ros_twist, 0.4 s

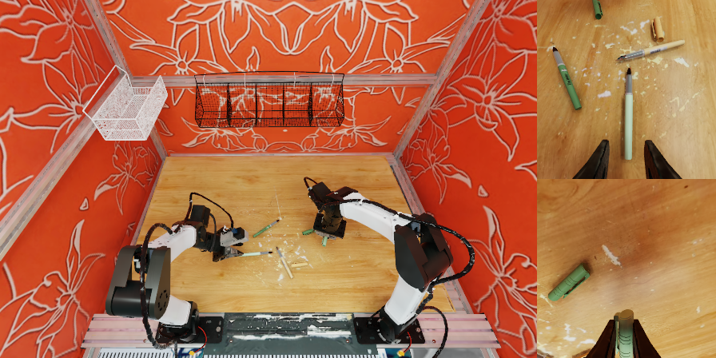R 290 -147 56, 7 -3 -100, -34 -94 1, 16. L 238 164 55, 9 -74 -66, -99 -10 -2, 33. Camera -131 54 877, 64 1 -77, 0 -100 -1

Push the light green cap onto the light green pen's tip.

right_twist: {linear: {x: 0.000, y: 0.000, z: 0.000}, angular: {x: 0.00, y: 0.00, z: 0.00}}
right_gripper: {position: 0.000}
left_twist: {linear: {x: 0.000, y: 0.000, z: -0.001}, angular: {x: 0.00, y: -0.01, z: -0.01}}
left_gripper: {position: 0.033}
